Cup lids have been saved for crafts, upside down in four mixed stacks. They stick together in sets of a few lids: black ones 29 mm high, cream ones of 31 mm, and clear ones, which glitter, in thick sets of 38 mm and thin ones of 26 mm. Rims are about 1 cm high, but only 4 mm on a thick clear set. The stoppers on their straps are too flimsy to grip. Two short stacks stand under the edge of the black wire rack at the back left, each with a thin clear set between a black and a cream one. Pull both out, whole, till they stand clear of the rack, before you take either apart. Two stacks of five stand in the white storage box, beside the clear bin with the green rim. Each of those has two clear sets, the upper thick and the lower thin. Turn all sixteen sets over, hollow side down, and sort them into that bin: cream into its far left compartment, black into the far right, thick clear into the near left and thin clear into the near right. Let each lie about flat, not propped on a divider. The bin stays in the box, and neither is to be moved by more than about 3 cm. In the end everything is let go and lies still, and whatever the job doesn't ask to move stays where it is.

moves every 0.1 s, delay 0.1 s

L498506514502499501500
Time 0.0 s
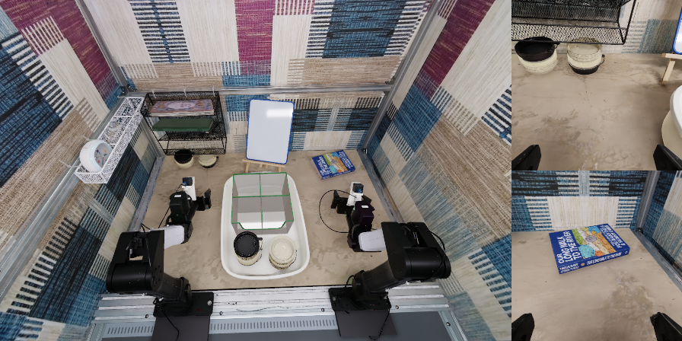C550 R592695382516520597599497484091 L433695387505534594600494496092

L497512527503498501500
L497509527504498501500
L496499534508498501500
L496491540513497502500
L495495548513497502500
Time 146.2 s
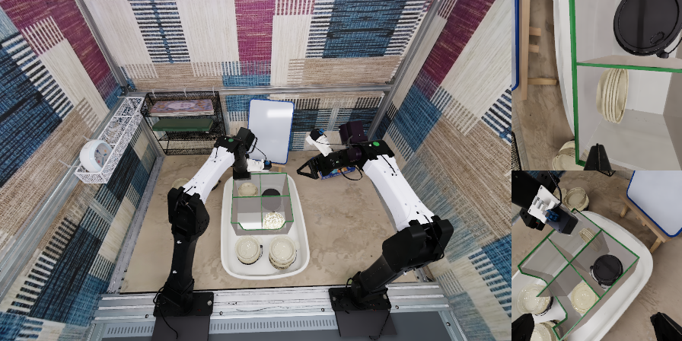C550 R543648377432563536565531569091 L486681399513594530505529405000

L506509504497503497500
L506508504497503496500
L506509503497503497500
L505511502497503497500
L504509502497502497500
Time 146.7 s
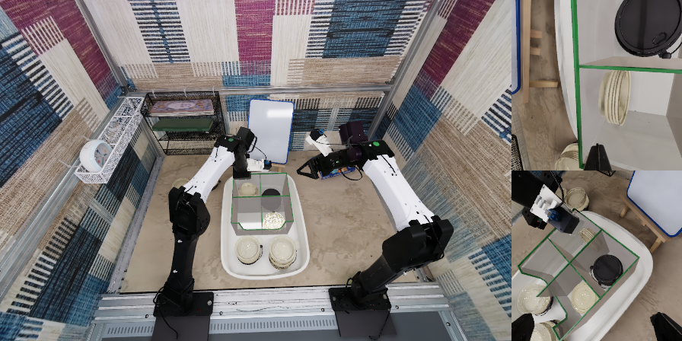C550 R543648377432563536565531569091 L487682400515595529503528404000

L503506501498501498500
L502502501
L502499501
L501498501
L500498501
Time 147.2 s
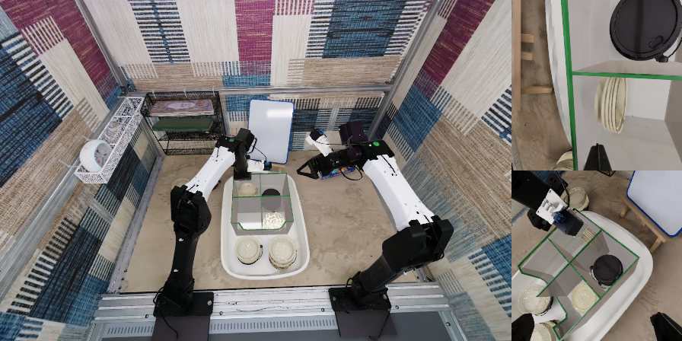C550 R543648377432563536565531569091 L487683401517595527503526404000

hold
hold
L499508503
L499516506
L498525508500499501500
L497531508
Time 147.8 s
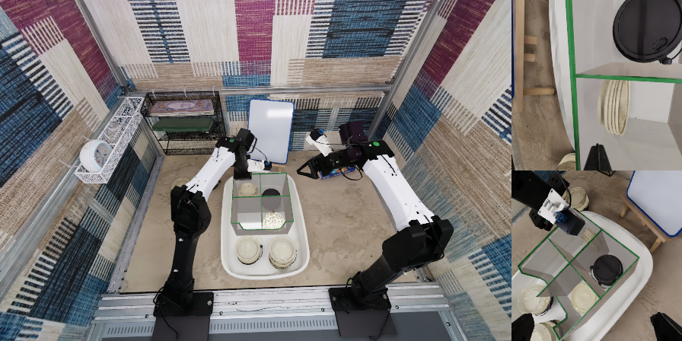C550 R543648377432563536565531569091 L488685401517595527503527404000

L497533508500499502500
L497534508
L498530507
L497527507
L497519506
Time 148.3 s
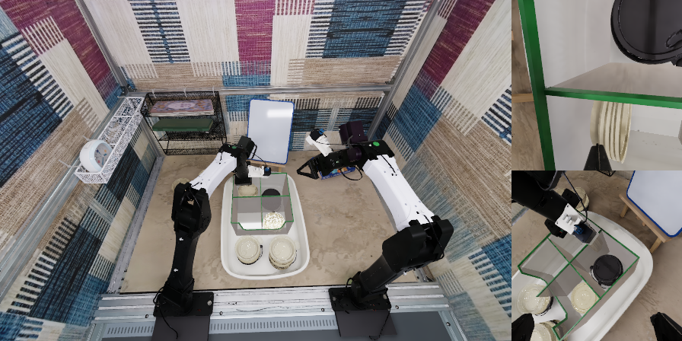C550 R543648377432563536565531569091 L487697403517595526503526403000

L497512504
L497507503
L497506501
L496507494
L496507487
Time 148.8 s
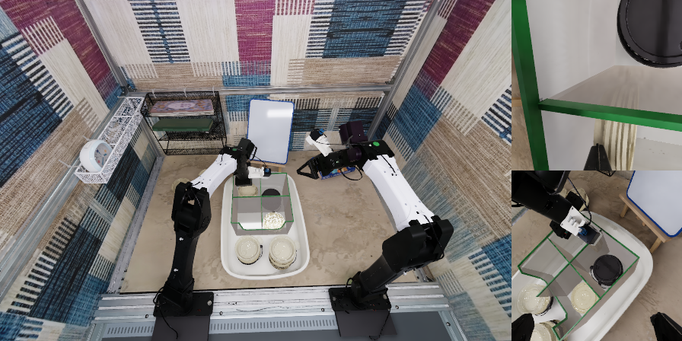C550 R543648377432563536565531569092 L487699404517595527503527404000

L497505482
L498494480
L500482484505499500500
L499480482505499500500
L500482482504498500500
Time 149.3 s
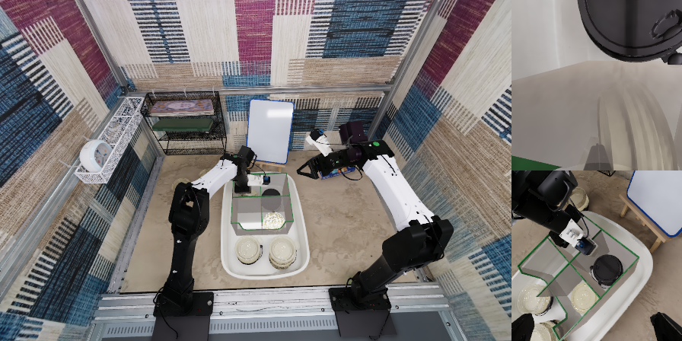C550 R543648377432563536565531569092 L486705398515596523502523403000

L502485482504498500500
L502485482504498499500
L502486479503498499500
L502488482
L502487491503498499500
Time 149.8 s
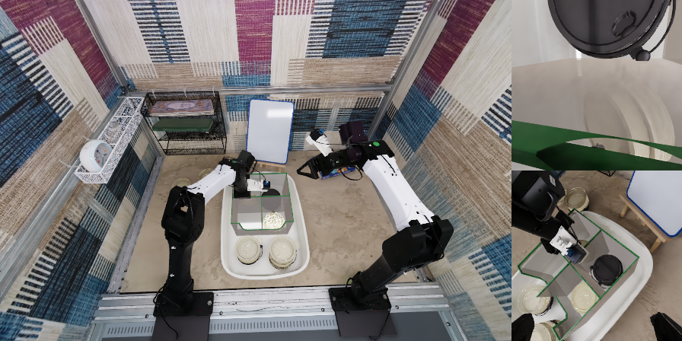C550 R543648377432563536565531569092 L486704391514596524502524403000

L501486498504498499500
L500487499503498499500
L500476499503498499500
L500466500503498499500
L500455501503499499500
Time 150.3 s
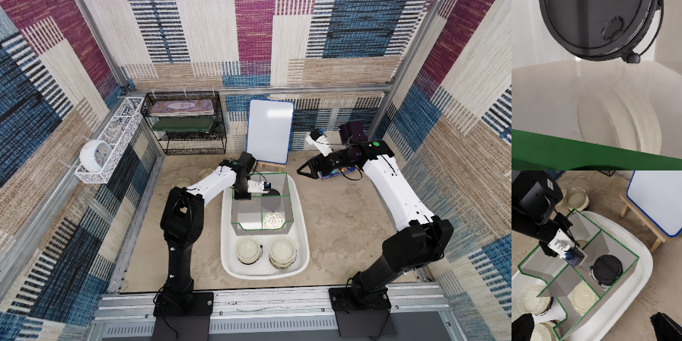C550 R543648377432563536565531569092 L486702390515596524503524403000

L500447501503499500500
L498448498
L496452495
L495469492
L495484490497499502500
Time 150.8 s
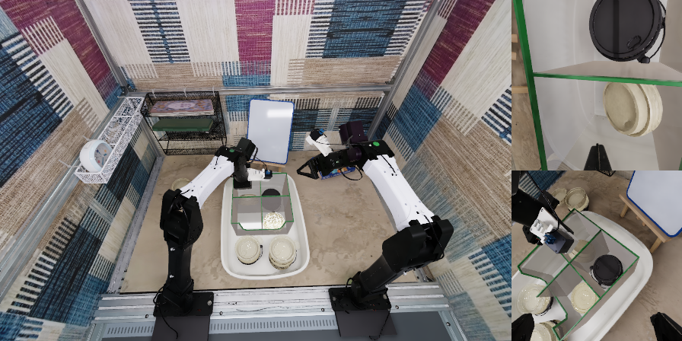C550 R543648377432563536565531569092 L488684393517594530504530405000

L495497490497499502500
L496498493498499502500
L498497495
L498497496
L499497497
